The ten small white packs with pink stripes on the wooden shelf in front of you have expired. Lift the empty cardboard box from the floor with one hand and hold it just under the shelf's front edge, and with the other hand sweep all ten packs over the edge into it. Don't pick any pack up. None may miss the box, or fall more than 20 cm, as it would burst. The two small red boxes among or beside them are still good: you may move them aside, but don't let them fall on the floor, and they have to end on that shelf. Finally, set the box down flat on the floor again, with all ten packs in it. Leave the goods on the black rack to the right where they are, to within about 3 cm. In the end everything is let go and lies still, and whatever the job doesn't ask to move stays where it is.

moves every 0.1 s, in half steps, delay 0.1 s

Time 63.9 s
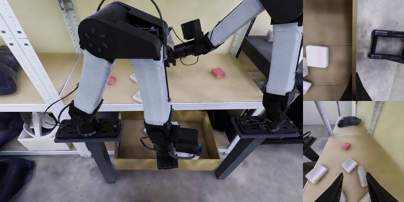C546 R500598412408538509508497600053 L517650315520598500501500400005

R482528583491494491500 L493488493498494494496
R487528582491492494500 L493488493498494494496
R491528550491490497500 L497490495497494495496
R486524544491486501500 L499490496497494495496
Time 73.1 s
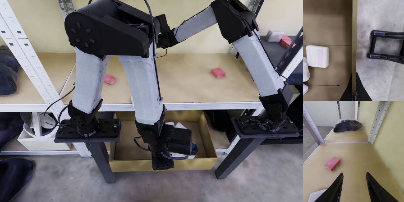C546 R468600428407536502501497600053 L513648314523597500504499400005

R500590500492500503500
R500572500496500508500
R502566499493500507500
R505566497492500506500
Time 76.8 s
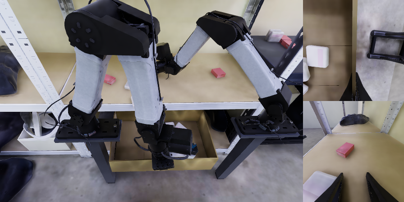C546 R471620410405531498498500600053 L513648314523597500504499400005

R502490430
R501488438500502500500
R500488441
R505490426500500500500
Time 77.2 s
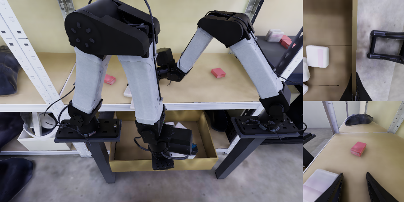C546 R473620398405531497497500600053 L513648314523597500504499400005

R503490410
R501490404500498500500
R501492404
R504492407500500500500
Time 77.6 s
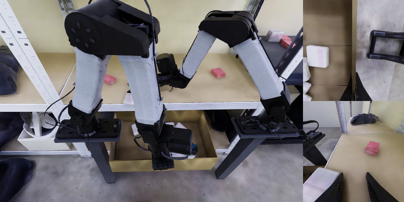C546 R474620385405532495494500600053 L513648314523597500504499400005

R505492413
R507484437500506497500
R510478462499510496500
R521450485501524487500
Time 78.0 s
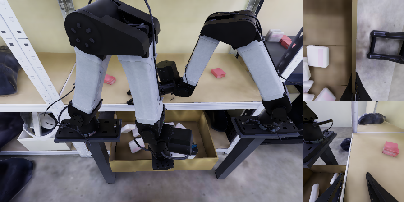C546 R474621372406532492491500600053 L514648314523597500504499400005

R532426497501534480500
R543422499500540476500
R552438501497540475500
R567482502494542470500
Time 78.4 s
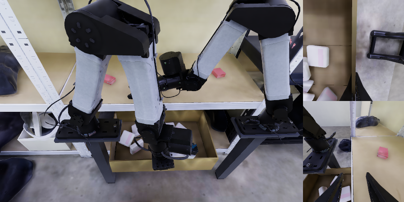C546 R477608368406535500500499600053 L514648314523597500504499400005

R580514503489542466500
R592518499488544469509
R597504499488546472509
R586498501491542477506
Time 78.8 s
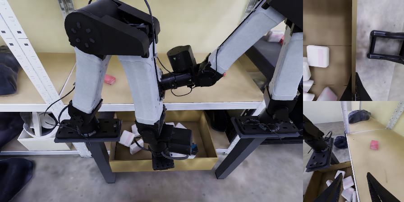C546 R488603366412545515518502598059 L514648314523597500504499400005

R587494503492544479507
R596500501491546477506
R593508501491542477500
R597504503492544474506
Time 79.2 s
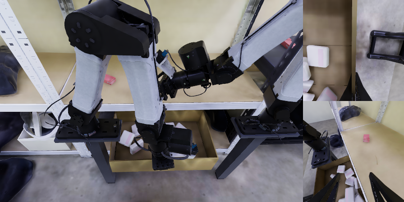C546 R499598364418551527534505594067 L514648314523597500504499400005

R603504504492548474506
R599510502492544474500
R608510501493546473506
R614512503493548469506
